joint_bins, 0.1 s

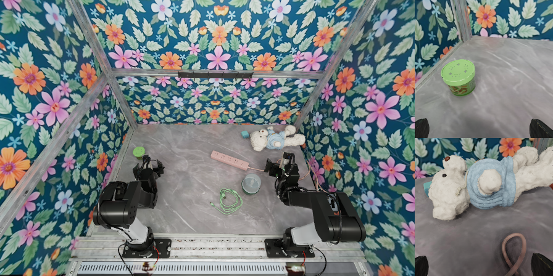R joints -1 85 20 46 5 7, 382 -328 97, 93 -11 -34, -14 -99 -7, 94. L joints 1 94 16 63 -18 1, 374 365 91, 91 33 -25, 32 -94 -10, 94. Camera -101 55 881, 64 -1 -77, 0 -100 1

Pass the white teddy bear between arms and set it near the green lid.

128 135 132 134 129 129 255 128 128 128 128 128 128 255
